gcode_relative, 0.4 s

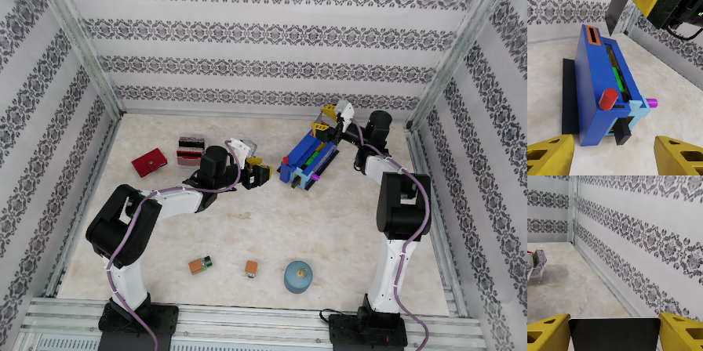R 557 -171 219, 52 86 -2, 84 -50 19, 53. L 417 -9 157, 53 -79 -29, -71 -61 36, 50. Camera -121 -27 954, 53 2 -85, 5 -100 1

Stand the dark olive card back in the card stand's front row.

T1 G91 G1 X-73.0 Y41.3 Z-1.8 A-9.1 B-16.6 C8.7 S46.0
T2 G91 G1 X-35.6 Y33.8 Z19.0 A-21.5 B24.7 C-13.4 S66.5
